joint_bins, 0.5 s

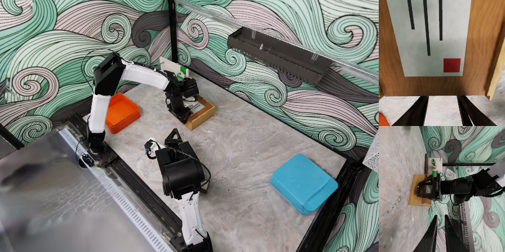R joints 64 113 27 86 22 -89, 249 52 138, 75 66 1, -1 -1 100, 15. L joints -23 115 82 -50 -2 -19, 370 143 51, 14 -2 -99, -9 -100 1, 53. Camera -96 -360 821, 46 44 -77, 69 -72 0

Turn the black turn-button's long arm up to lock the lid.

128 128 128 128 128 128 41 122 115 108 150 120 123 146
